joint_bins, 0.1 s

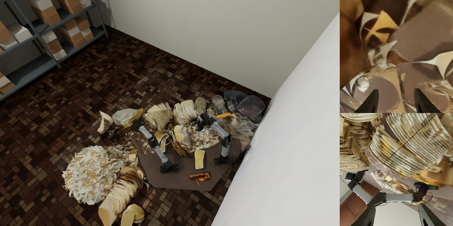R joints 30 104 109 -66 -34 88, 320 -15 291, 7 69 -72, -73 -45 -51, 61. L joints 32 150 144 -67 5 54, 490 600 76, 30 8 -95, -36 -91 -19, 51. Camera -552 382 1973, 55 -8 -83, -15 -99 0

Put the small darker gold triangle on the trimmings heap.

128 128 128 128 128 128 170 128 128 127 128 128 128 144
